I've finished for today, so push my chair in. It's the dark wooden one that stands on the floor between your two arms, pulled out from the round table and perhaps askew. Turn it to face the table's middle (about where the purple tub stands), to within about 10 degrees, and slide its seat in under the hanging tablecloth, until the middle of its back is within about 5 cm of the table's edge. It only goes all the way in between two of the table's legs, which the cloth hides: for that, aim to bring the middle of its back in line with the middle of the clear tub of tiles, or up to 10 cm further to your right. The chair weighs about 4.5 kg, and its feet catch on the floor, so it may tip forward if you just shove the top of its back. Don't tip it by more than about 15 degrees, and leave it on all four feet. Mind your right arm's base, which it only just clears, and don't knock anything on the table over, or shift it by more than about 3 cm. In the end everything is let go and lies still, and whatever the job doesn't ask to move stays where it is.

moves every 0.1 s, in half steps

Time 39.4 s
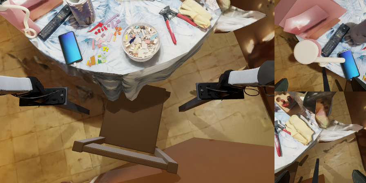C578 R602635364497588547600500506092 L382636355499589545600500502093

R475500489499494502500 L526500501500508500500
R451500480497488503500 L552500500498514499500
R430500468496484505500 L576502496498522499500
R425500458498484506500 L583502488496522499500
R425498453496486507500 L585500483496522499500
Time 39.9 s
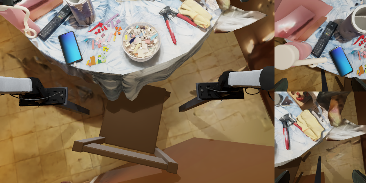C578 R592636361491589544599502516092 L393637356505590544599499490093

R449498465498492506500 L557496485500512500500
R453502466496492505493 L555496481500512500500
R450506460493490505493 L563496475500516500500
R439506451493486505500 L579498467500522500500
R457502464496492505500 L554496472501514498500
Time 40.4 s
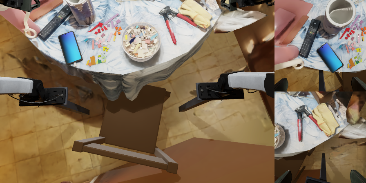C578 R578636353483590539595506530086 L410638353513591539596498472093

R460502461496492505500 L550496469500512500500
R455504457495490503500 L556498461500516500500
R446506449493486505500 L571500455500522500500
R466504463495492503500 L548498465500514500500
R467506462495494503492 L545498462500512500500
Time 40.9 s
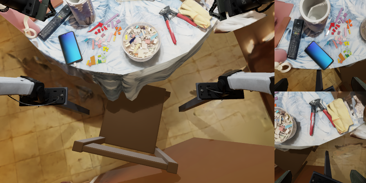C578 R568637346477591534591509540084 L423638347519592535591497459093

R461508457493490502492 L550500456500516500500
R453510447493486502500 L562502445500522500500
R470506462495492503500 L540500458500514500500
R472506461493492502500 L537500456502514501500
R465508455493490502500 L541502448502516501500
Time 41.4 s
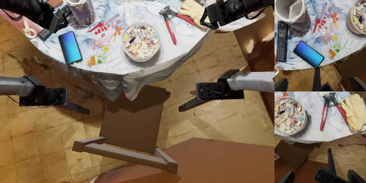C578 R560638339473592528587511548079 L434640339523592531585497447093

R456512447492484501500 L551504439499522502500
R471510463494492500500 L532500456500512500500
R472510461494492500493 L529502453500512500500
R466512456493490499493 L533508445502516501500
R458516447491486498500 L542508431502522501500
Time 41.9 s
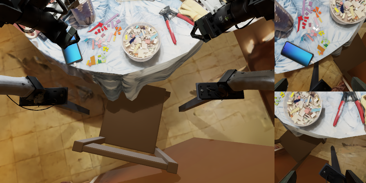C578 R550640328469593519578514560073 L446642326526594524573498432093

R471512463493492499500 L527502452501514498500
R470516464493492496500 L523500451501512498500
R463518456493490496500 L528504442501516498500
R454522446493486496500 L535506427501522498500
R466518463494492498500 L521502450501514498500
